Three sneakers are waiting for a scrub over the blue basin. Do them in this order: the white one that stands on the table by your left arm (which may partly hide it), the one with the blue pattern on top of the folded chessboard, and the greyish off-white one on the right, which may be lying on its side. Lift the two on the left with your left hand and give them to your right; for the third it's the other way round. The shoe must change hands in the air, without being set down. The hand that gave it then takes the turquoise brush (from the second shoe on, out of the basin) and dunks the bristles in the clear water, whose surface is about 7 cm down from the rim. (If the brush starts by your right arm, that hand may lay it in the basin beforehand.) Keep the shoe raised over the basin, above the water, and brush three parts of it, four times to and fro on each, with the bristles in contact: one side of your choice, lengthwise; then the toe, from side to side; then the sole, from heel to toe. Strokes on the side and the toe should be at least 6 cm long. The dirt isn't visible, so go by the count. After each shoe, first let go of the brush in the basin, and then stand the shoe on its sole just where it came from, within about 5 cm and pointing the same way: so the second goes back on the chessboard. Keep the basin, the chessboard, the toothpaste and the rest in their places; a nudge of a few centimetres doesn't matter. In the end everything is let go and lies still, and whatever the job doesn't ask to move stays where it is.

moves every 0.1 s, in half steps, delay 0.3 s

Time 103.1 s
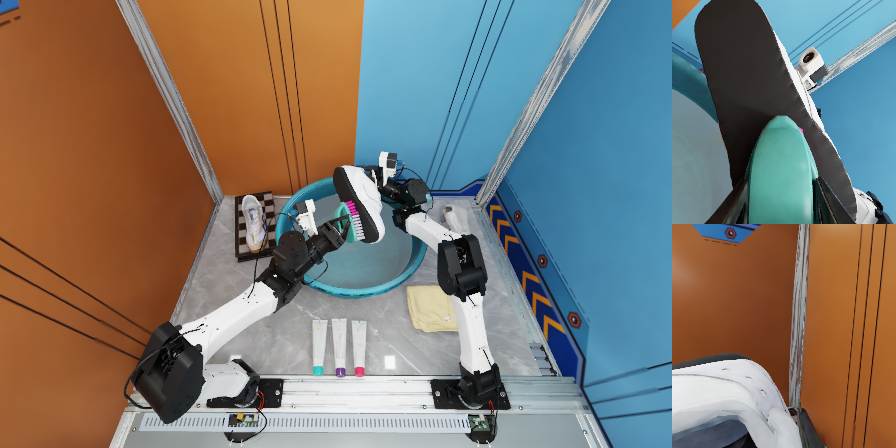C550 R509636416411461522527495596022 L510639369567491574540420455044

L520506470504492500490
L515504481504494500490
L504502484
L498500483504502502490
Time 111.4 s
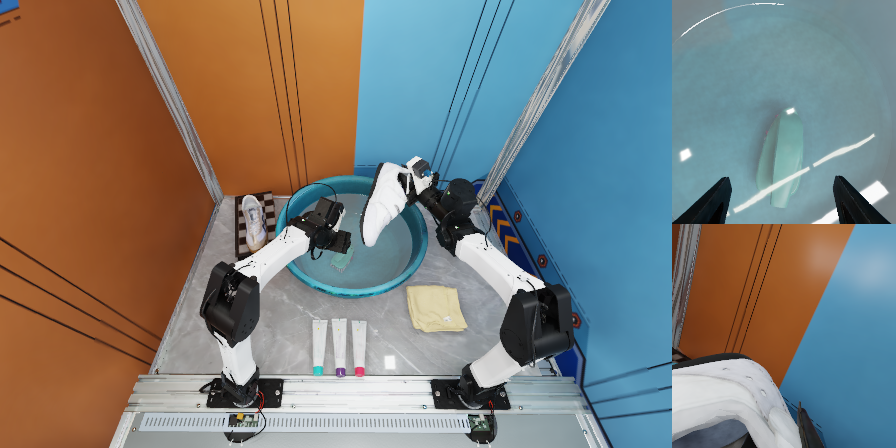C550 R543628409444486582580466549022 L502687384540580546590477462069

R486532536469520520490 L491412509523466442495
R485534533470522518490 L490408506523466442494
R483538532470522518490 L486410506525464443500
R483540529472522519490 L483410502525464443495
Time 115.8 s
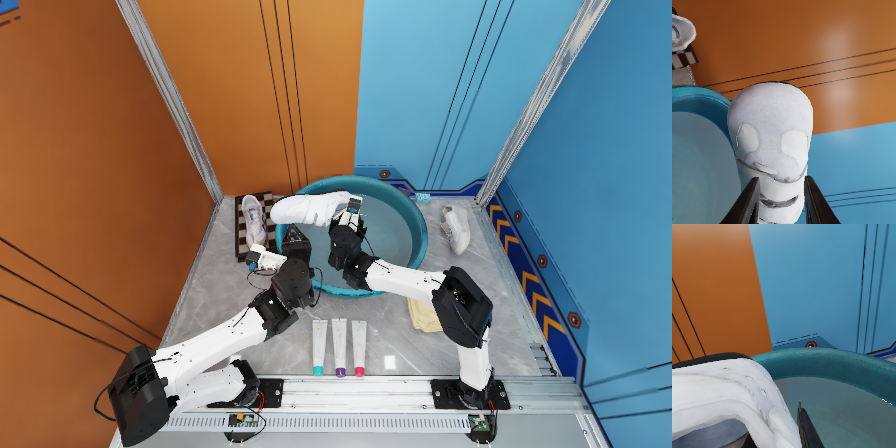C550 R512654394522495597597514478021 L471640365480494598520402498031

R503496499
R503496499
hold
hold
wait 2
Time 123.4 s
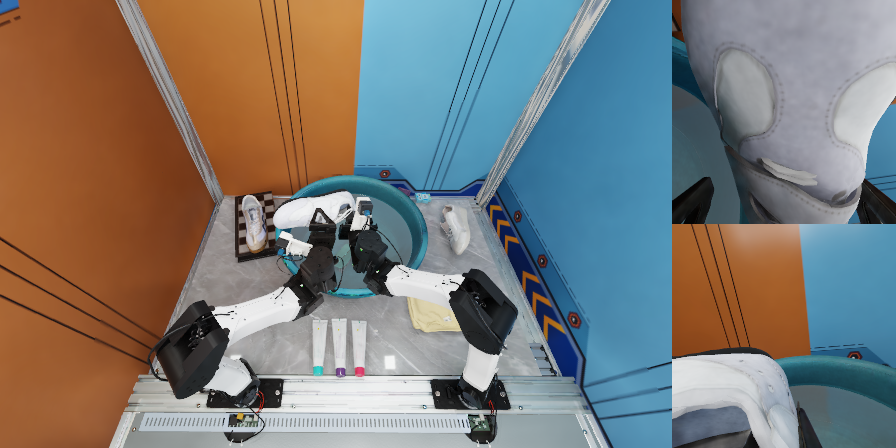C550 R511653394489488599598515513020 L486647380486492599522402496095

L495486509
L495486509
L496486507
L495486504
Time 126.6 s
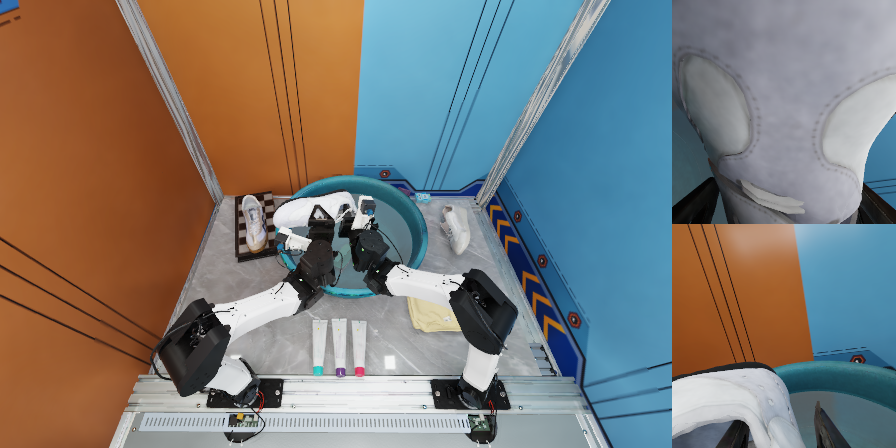C550 R511651394489486598597519514045 L485646382486493599521402496088

R533538415495504493500 L488488494497504501490
R531540431495506493500 L464478482489510503490
R529540445496506491500 L443472475480516508490
R527538457496506491500 L430472470475520509490
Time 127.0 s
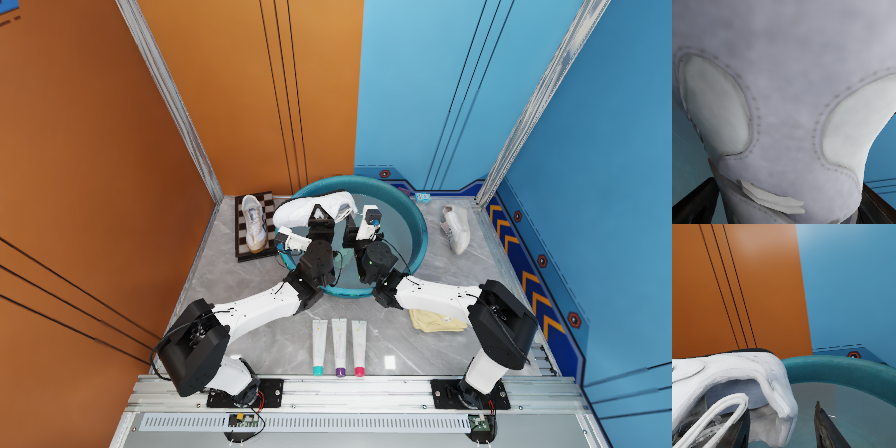C550 R514650381486486598597519516045 L485645382486493599521402497088

R522538471494506490500 L431482469469524511490
R517536480494506490500 L440496471463528515490
R514536487494506490500 L454506476460530516490
R511540492495506488500 L454508472459532515490
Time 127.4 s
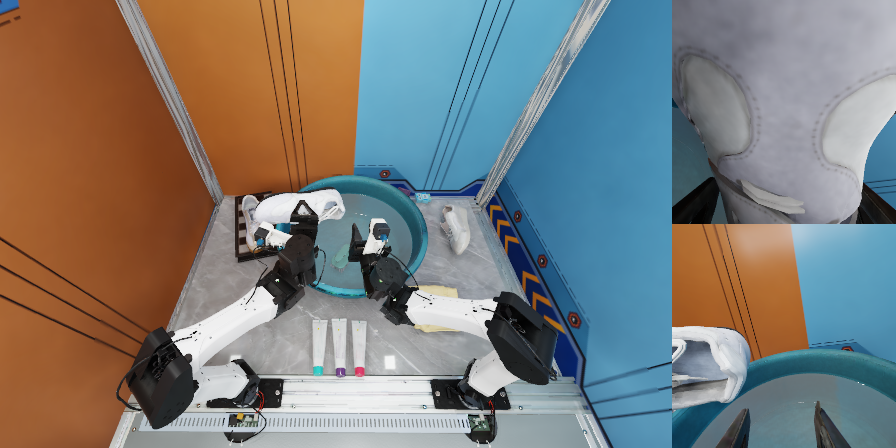C550 R518650373487485598597519516045 L472637377490499599524403501088

R510542494493504487500 L451506468459534515490
R507540495493504487500 L455506465461534514490
R507540495493504487500 L454502463463534515490
R506540497493504487500 L458502460462538516490
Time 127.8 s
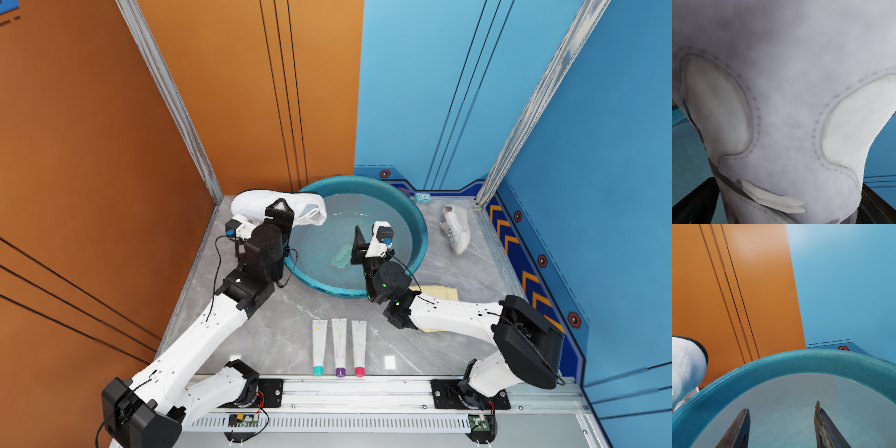C550 R519650371488485598597520515045 L460634374500515599531406514087

R506542497493502487500 L454504458462540516490
R505540498493502487500 L451506456461540518490
R507540499493502487500 L456518459460544517490
R508538502494504490500 L459530461457546518490
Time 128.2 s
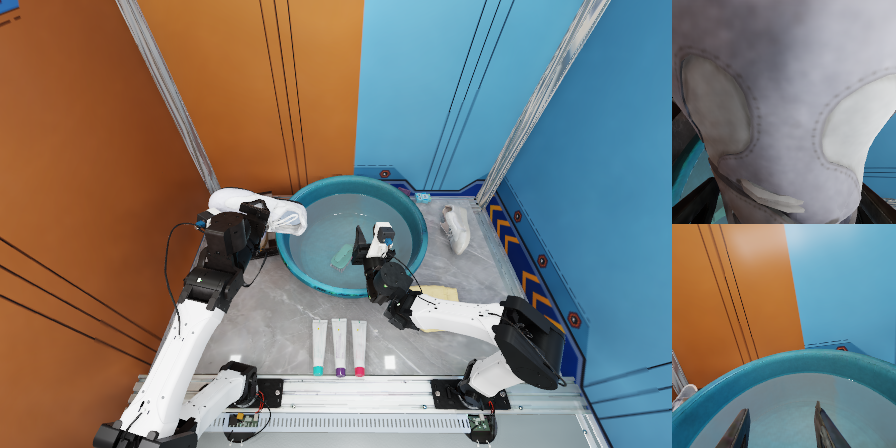C550 R520650371488485598597520515045 L447632369506531595539412526087

R508540502493504487500 L462546460456548520490
R507540504493504487500 L466554457456548520490
R509542505493502487500 L469562459459548522490
R509540505493502487500 L468568461460546520490
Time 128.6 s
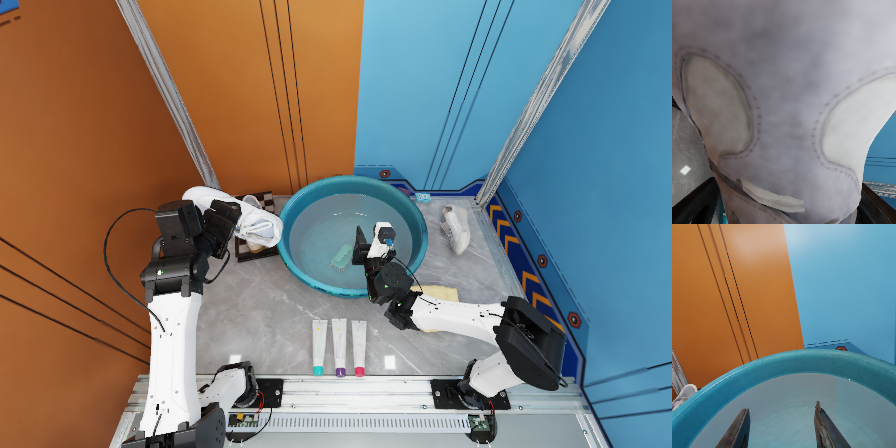C550 R520650371488485598597520515045 L432632363511549586551423538087

R506540505493502487500 L469576464463544519490
R508540506493502487500 L468578466465540520490
R507540508493502487500 L470578466468538519490
R505540507493502487500 L469576468468536519490
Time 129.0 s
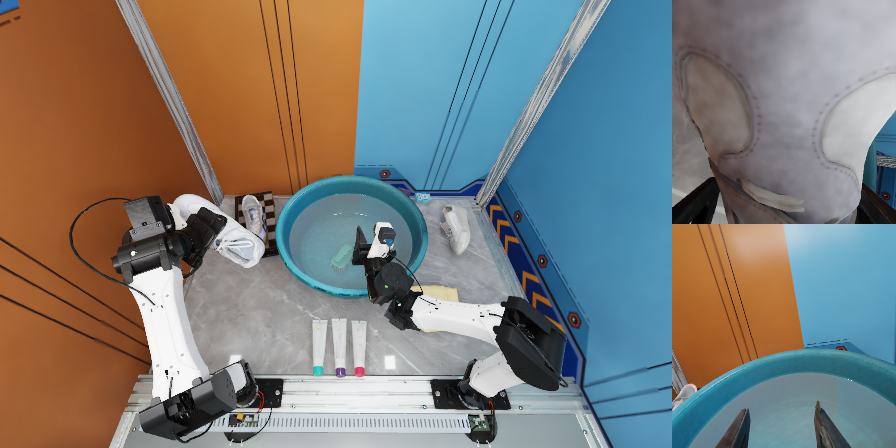C550 R520650371488485598597520515045 L422642358515567572567439543087

R505540507493500487500 L462580469468532519490
R503540506493500487500 L458586469466528518490
R505540507493500487500 L456590468462526516490
R503540506493500487500 L457598466459526515490
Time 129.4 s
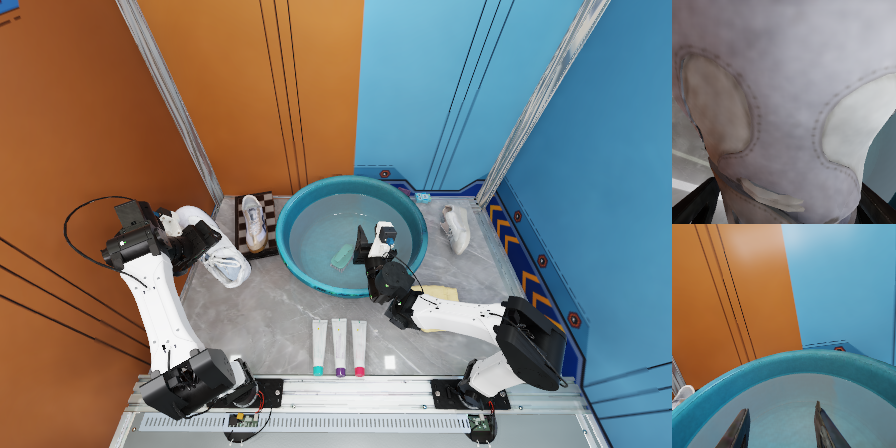C550 R521650372489485598597520514045 L415652354515579559580455540087

R505540507492500489500 L458600465455524513490
R505540507492500489500 L458602460453524512490
R505540507492500489500 L457600457452522511490
R503540506493500487500 L458600456448522509490
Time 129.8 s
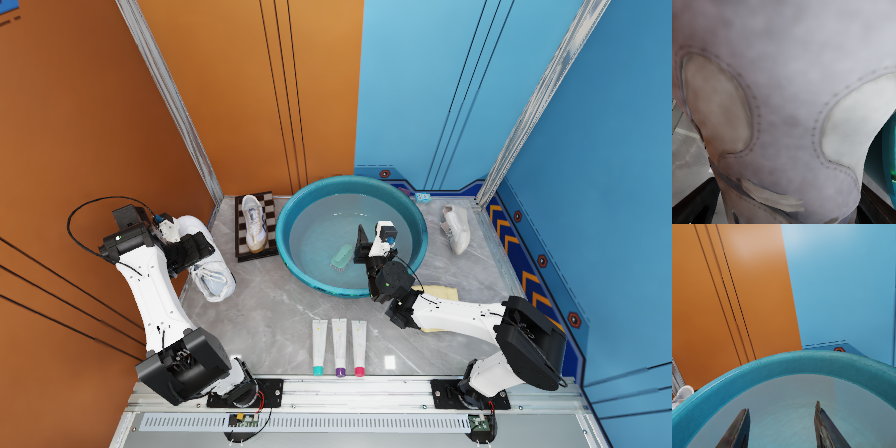C550 R521650372489484598597520514045 L406663351510588546589471535087

R503540506493500487500 L459600454445522505490
R503540506492500489500 L459602454444522505490
R503540506492500489500 L464602452439518500490
R503540506492500489500 L469602450435516496490
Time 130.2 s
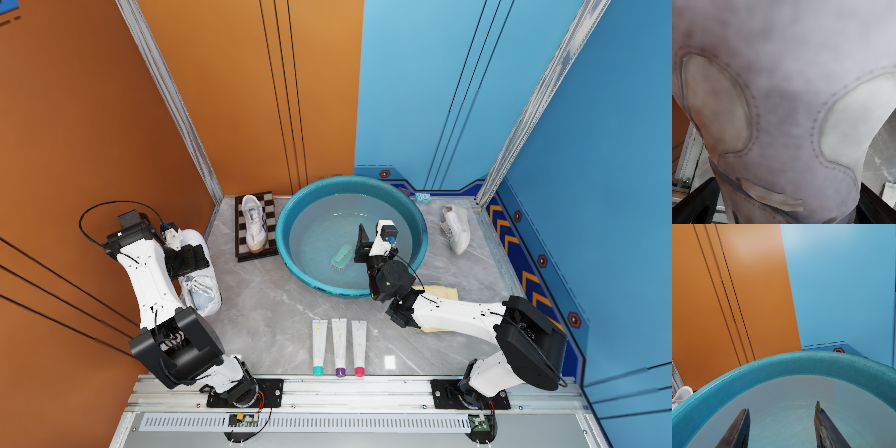C550 R522649373489484598597520514045 L398675348505596527595487530087

R503540506492500489500 L485574454447510493490
R503540506492500489500 L497564458451508490490
R502540505492500489500 L504550462457506491490
R500538504492500489500 L508550463458504490490
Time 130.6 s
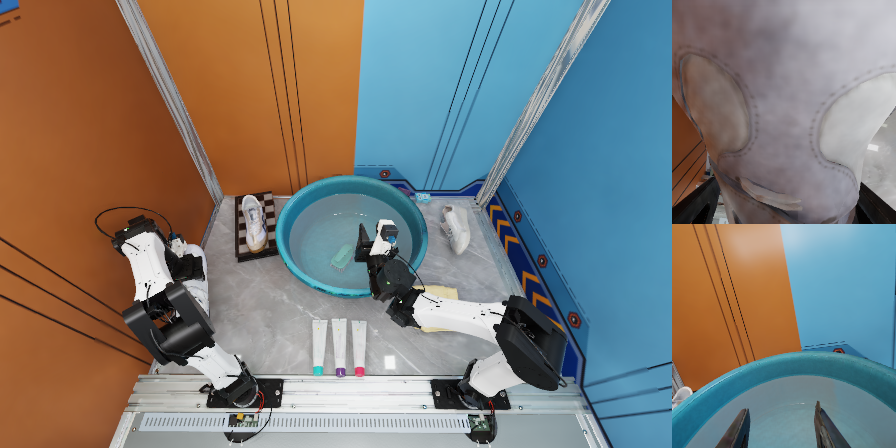C550 R522649373489484598597520514045 L390690345504600502597496524086

R498530504494500490500 L515552463458502485490
R498522504495500493500 L519546463463502485490
R498514504 L521536464466500487490
R499512502 L523528465468500488490
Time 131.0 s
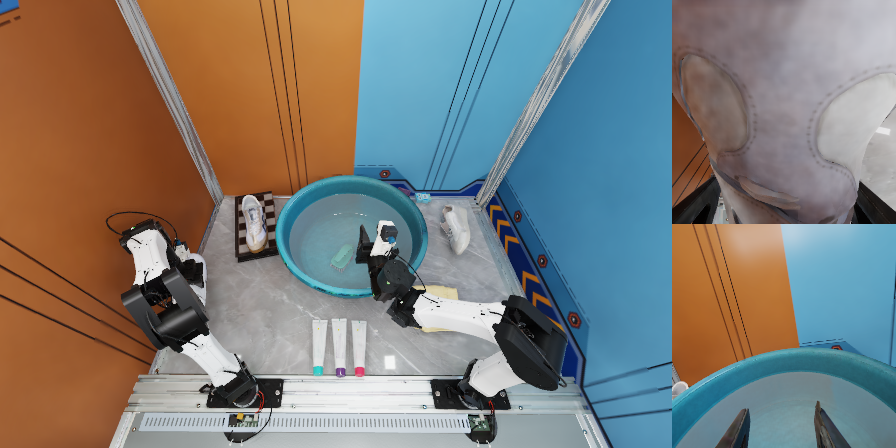C550 R523652373488487598598517514045 L388696344503600491597499522086

R499508502 L523526465471498487490
R499506502 L524526463471498487490
R499504502 L524524463471496487490
L525522461471496487490
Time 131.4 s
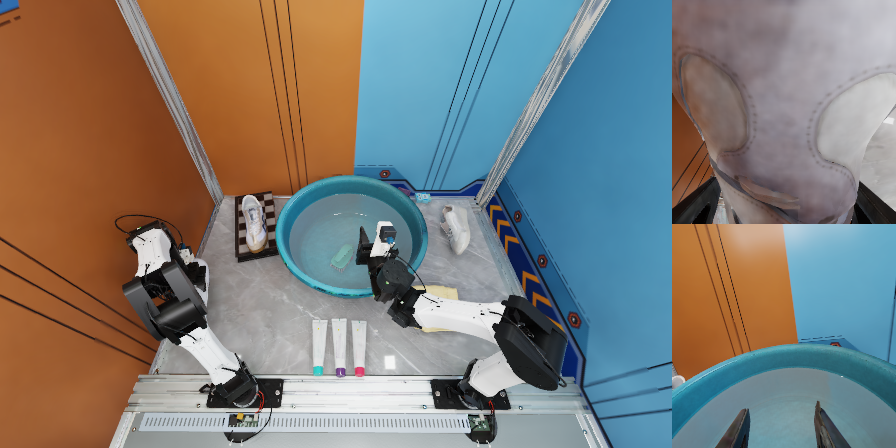C550 R523654374488488599598515514045 L387701344504599485598499521086

L525522461471496487490
L525516461472496488490
L525510461474496489490
L525506461474496489490
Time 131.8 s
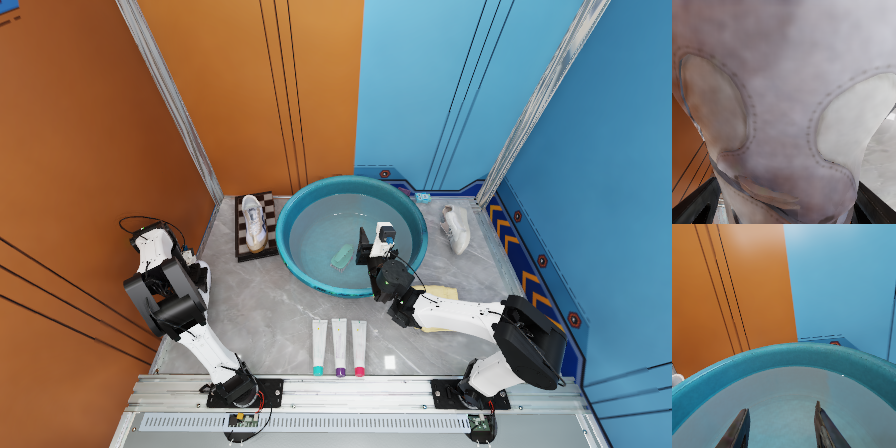C550 R523654374488489599598515513045 L387703344505598482598499521086

L525506461475496487490
L526506462475496487490
L527506460477496488490
L526500462479498489490
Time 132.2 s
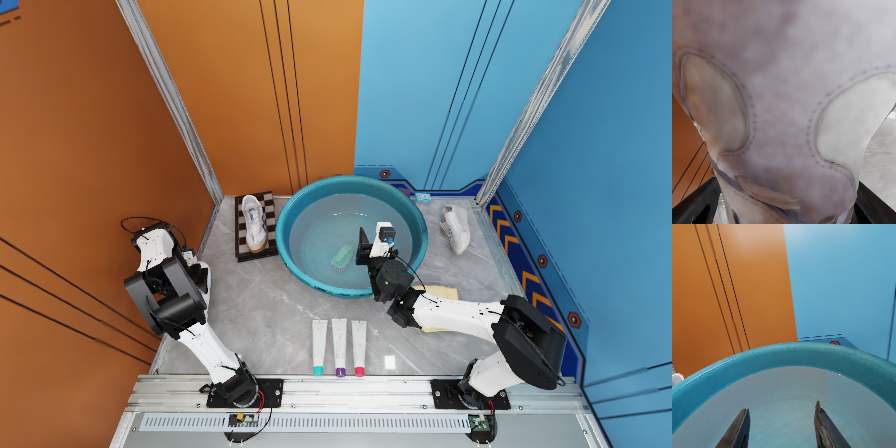C550 R523654374488489599598515513045 L387704344505598481598499521086

L522494466484498492490
L519496472487500491490
L516498479490500493490
L510500485494500495490
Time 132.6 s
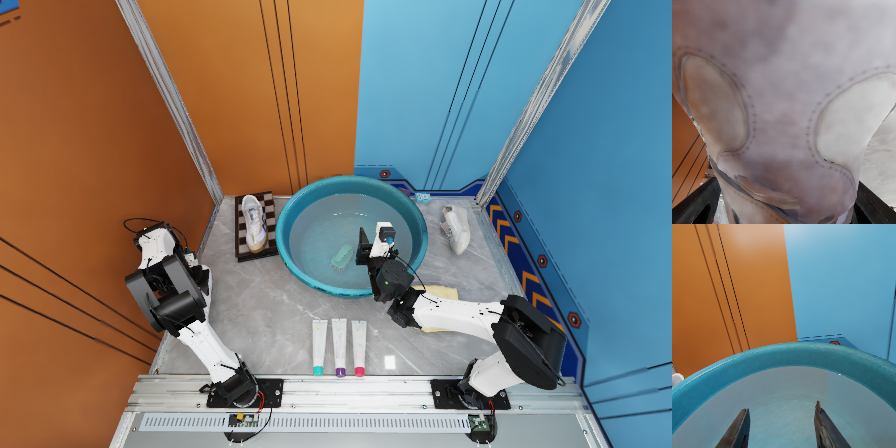C550 R523654374488489599598515513045 L389705342507597475597498522086

L506502492
L502502496
hold
hold
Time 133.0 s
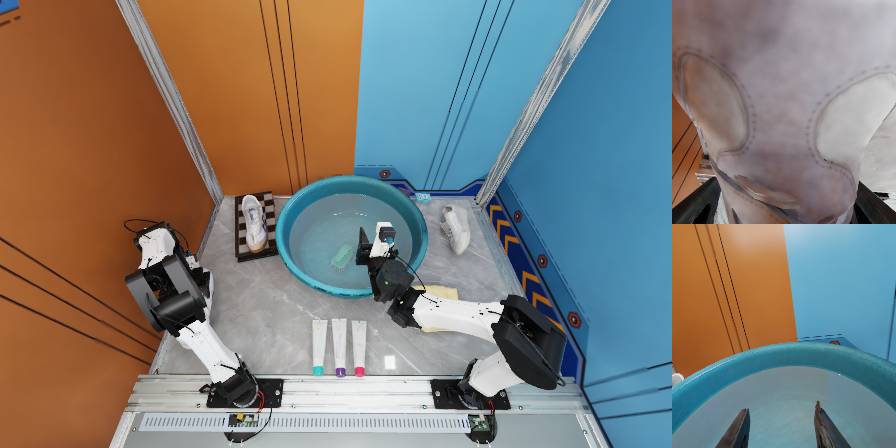C550 R523654374488489599598515513045 L390704339510595472597497523086

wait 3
L503512499497502501490
L502520501
L500534500494502503490
L497544505493504505490
L493540510495504509490
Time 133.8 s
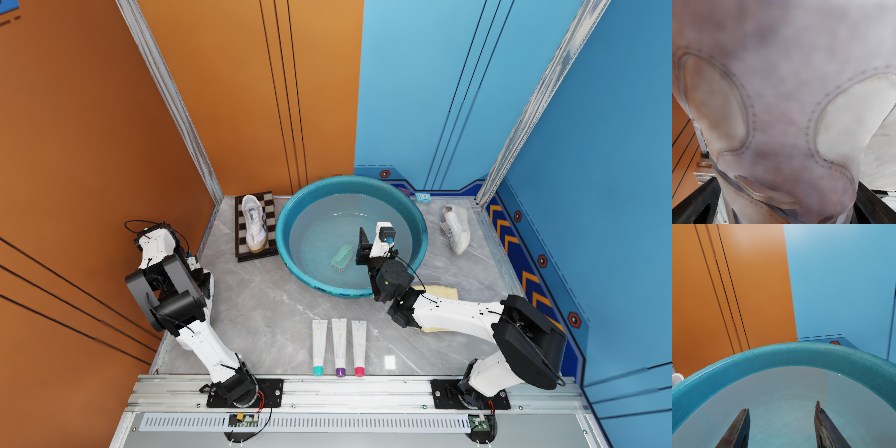C550 R523654374488489599598515513045 L391705338511595470597496523085

L490532511498502508490
L488518510501500507490
L490518511503498506490
L491518513
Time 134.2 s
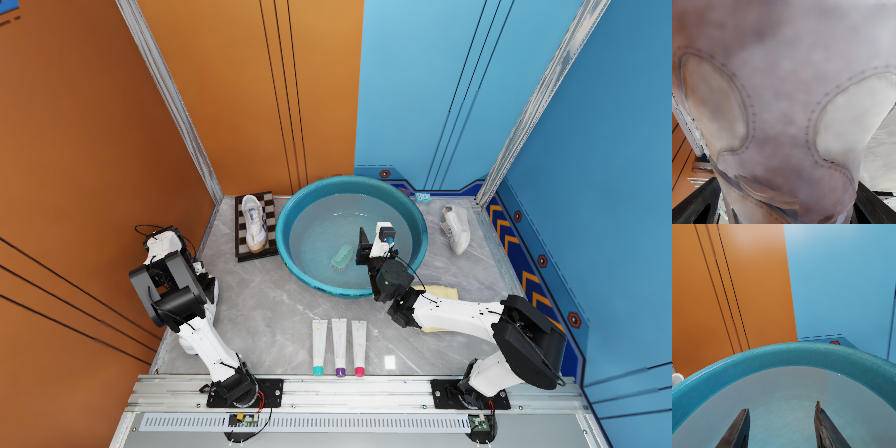C550 R523654374488489599598515513045 L392710337509593464598498520085

L490518511
L491516513504500505514
L491516513504500505512
L491516513505500503511
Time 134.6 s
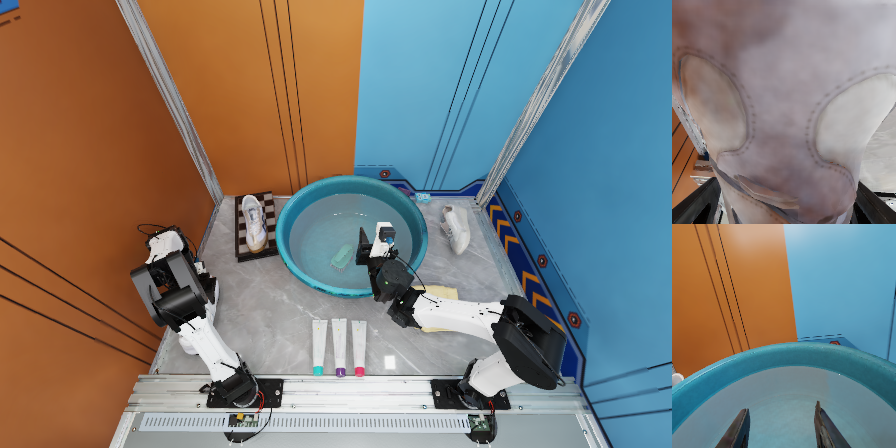C550 R523654374488489599598515513045 L392710337509593464598499520085

L493508510
L496500507
L499496502
L499496502
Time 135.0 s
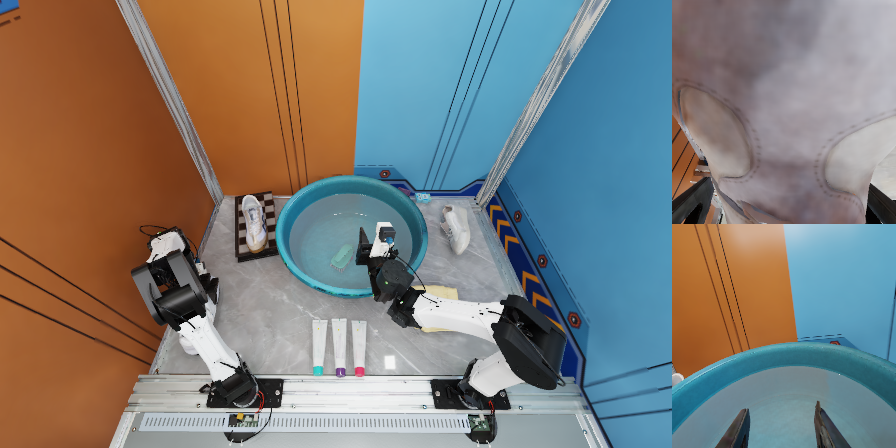C550 R523654374488489599598515513045 L391712339507593465598500520095

L499496502
L497468510510500503500
L495442518518500505500
L493396535536500509500
L492354546550500512500
L503354551557500512500
L514376550555502511500
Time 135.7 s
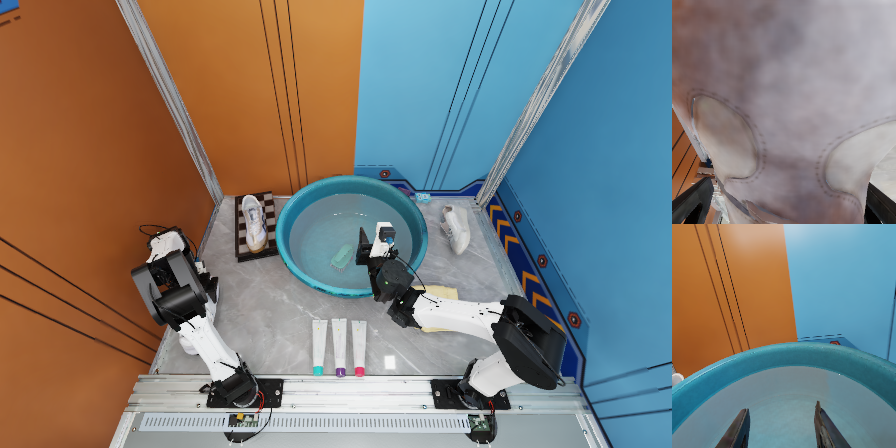C550 R523654374488489599598515513045 L390709341505595469598501520095

L534420556553504507500
L540446570553504507500
L548464586557502507500
L551470596561502509500
